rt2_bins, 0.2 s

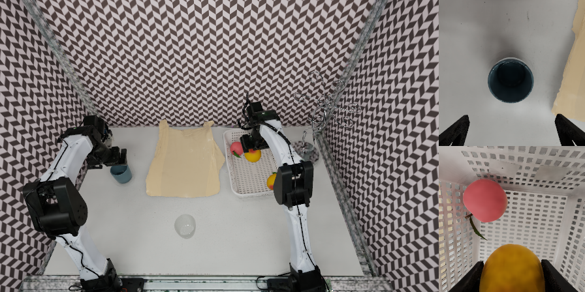R 509 -186 114, 24 6 -97, 24 -97 -1, 64. L 412 377 139, 23 4 -97, 17 -99 0, 94. Camera -109 -55 892, 63 1 -78, 0 -100 -1

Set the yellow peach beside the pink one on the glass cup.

0 118 132 146 128 127 135 102 128 128 128 128 128 128 0
